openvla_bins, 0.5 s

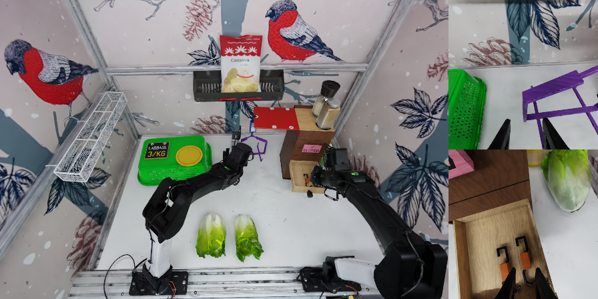R 382 112 842, 10 9 99, 94 33 -12, 21. L 49 3 926, 5 -42 91, 100 3 -4, 33. Camera 884, -1 -66 -75

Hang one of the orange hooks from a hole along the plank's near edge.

129 126 142 131 128 130 56 128 128 128 128 128 128 93
